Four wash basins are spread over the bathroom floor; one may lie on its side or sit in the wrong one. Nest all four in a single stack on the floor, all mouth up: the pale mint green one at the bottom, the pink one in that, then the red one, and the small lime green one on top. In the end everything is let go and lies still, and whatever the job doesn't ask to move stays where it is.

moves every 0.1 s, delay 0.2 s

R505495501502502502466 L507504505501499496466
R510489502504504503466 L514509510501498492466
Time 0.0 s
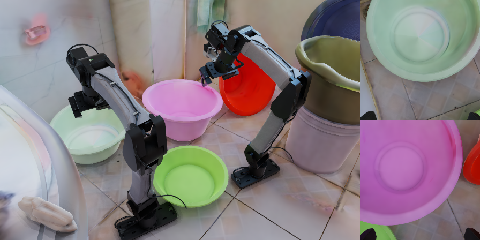C540 R530644482484588544590495543092 L428643433477589541589501547092

R517481502508506506482 L525515517502497487483
R523473503511508509500 L532518523504495483500
R522473502512508508500 L528515521504495484500
R522473502512508508500 L527513524506494483500
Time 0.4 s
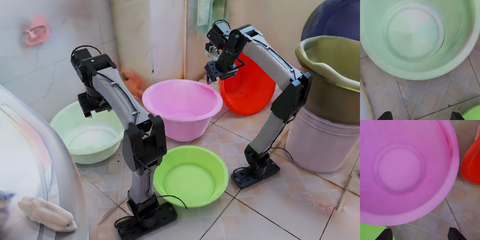C540 R533641483483586548592496539058 L434648436485591539588494548059

R521474504512508508500 L529513527507493482500
R519478507510508507500 L527512525506494483500
R518477505511508507500 L529512527506494482500
R517476504511507507500 L530511529507493481500
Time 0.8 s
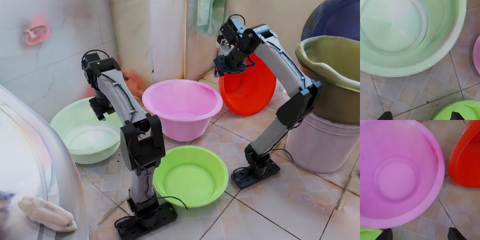C540 R540634483481579558595500531058 L442654442497592540583480552059

R514478504510506506500 L527510526506495483500
R510483503508504505500 L530511527506494482500
R504488502506502504500 L531511529506494481500
R502490502505501503500 L529509526505495483500
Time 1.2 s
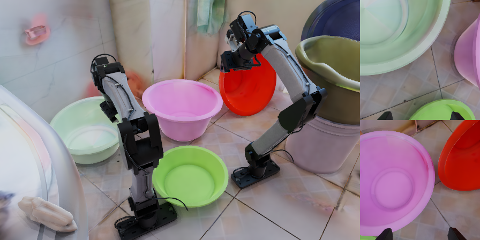C540 R544630484482575564597502525058 L450658447509590543576466556059

R501491502504501502500 L530508528506495482500
R502492501504501502500 L532509530506494481500
R502492501504501502500 L529508526506495483500
R502492501504501502500 L528507526505495482500
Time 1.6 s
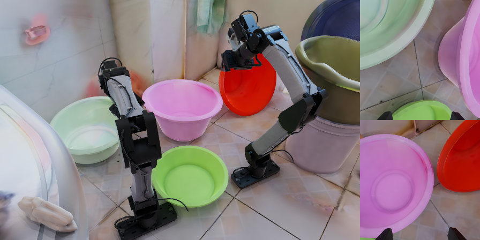C540 R544630484481574564597503525058 L458663454520587545567454559059

R501494501503500502500 L526504525506495483500
R501497501 L526504525505496484500
L523503521505497486500
L519500519505498488500
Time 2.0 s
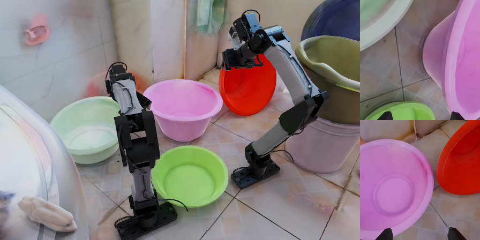C540 R545628484480571567597504524058 L465667459530582548556444561059

L517500517504498489500
L516499515504499491500
L515500513504499492500
L514500512503500492500
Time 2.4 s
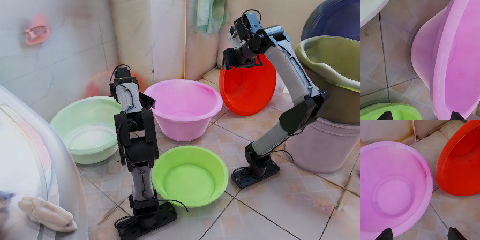C540 R545628485480571568597504524058 L469669463535579551549438562059

L513499511503500492500
L513498511503500493500
L512499510503500493500
L510499508503501495500
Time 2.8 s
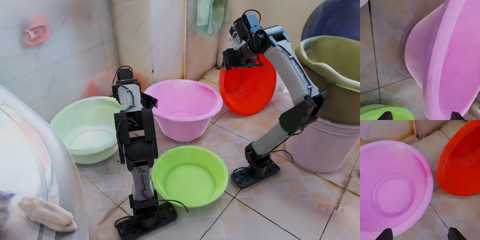C540 R544628484480571567597504525058 L471670465538577552545436562059

L508498507503501496500
L507497506502502497500
L507497505502502497500
L506497504502502497500
